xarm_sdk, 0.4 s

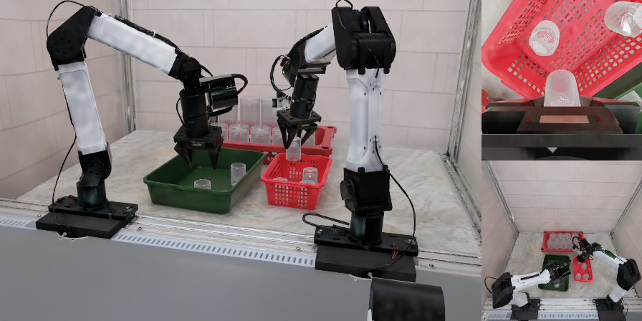R 320 -112 122, 18 18 -97, -68 74 1, 40. L 153 88 106, 26 -3 -97, 3 100 -2, 59. Camera -870 -264 489, 92 23 -33, 24 -97 0
right.set_servo_cartesian([319.9, -111.9, 122.5, 179.5, 14.8, -137.7])
right.set_gripper_position(364)
left.set_servo_cartesian([153.1, 87.9, 106.3, -178.8, 15.0, 178.7])
left.set_gripper_position(538)

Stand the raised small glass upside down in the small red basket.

right.set_servo_cartesian([324.8, -108.6, 121.8, 180.0, 14.6, -137.0])
right.set_gripper_position(261)
left.set_servo_cartesian([153.1, 91.2, 103.5, -180.9, 14.6, 178.7])
left.set_gripper_position(532)
